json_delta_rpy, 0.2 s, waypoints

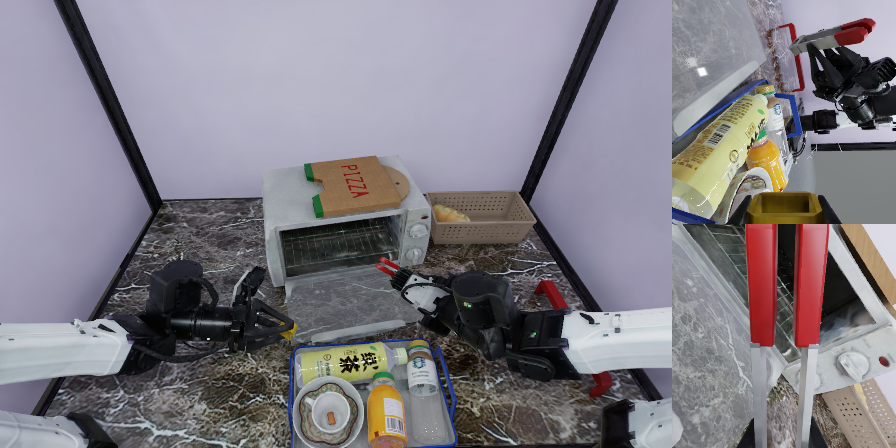R 271 -135 151, 86 37 -36, 51 -54 67, 25. L 187 113 143, 7 -96 -26, -18 -27 95, 36. Camera -159 22 684, 75 0 -66, -2 -100 -2

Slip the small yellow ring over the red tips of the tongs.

{"right": {"position": {"x": -31.7, "y": 32.3, "z": 20.6}, "rotation": {"roll": -4.9, "pitch": -16.6, "yaw": 9.0}, "grip": 0.00}, "left": {"position": {"x": -57.1, "y": -15.4, "z": 24.9}, "rotation": {"roll": -10.8, "pitch": 7.5, "yaw": -13.3}, "grip": 0.00}}
